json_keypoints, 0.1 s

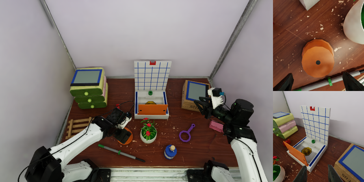R 302 -253 292, 79 57 -24, 57 -82 -6, 34. L 208 153 105, 27 -21 -94, -61 -79 0, 86. Camera -117 54 883, 63 2 -78, 1 -100 -1
{"right": {"points": [207.8, -321.0, 321.3, 286.9, -231.0, 293.5, 317.5, -275.0, 290.2]}, "left": {"points": [175.6, 177.9, 217.4, 175.5, 111.2, 104.4, 240.8, 195.0, 104.8]}}

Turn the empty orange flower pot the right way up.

{"right": {"points": [203.5, -320.8, 329.4, 282.5, -229.8, 305.1, 314.1, -273.2, 304.4]}, "left": {"points": [175.6, 177.9, 217.2, 175.3, 110.8, 104.2, 241.1, 195.4, 104.6]}}
